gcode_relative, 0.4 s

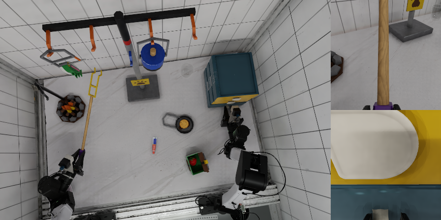R 460 -433 42, 95 -6 -31, -6 -100 0, 28. L 336 305 135, 83 -49 -27, -50 -86 2, 20. Camera 283 -74 1164, 19 -3 -98, -14 -99 0

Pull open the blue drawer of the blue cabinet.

T1 G91 G1 X0.2 Y-0.2 Z-0.1 A0.2 B0.1 C0.1 S15.5
T2 G91 G1 X0.0 Y0.0 Z0.0 A0.0 B0.0 C0.0 S9.1
